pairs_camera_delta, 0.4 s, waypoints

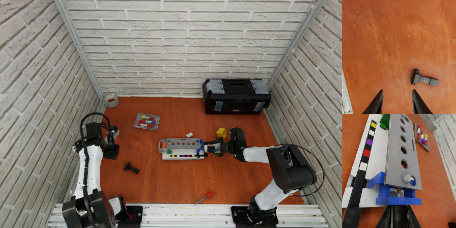R 195 174 931, -79 1 61, -1 -100 1, 21. L -282 187 822, 6 30 95, 98 15 -10, 39. Camera 895, 1 -62 -78

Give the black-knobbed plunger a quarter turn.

R: position x=+7 y=-5 z=+2 rotation rx=+7.2 ry=+3.0 rz=+0.1 grip=-21 | L: position x=+0 y=+0 z=+0 grip=+1
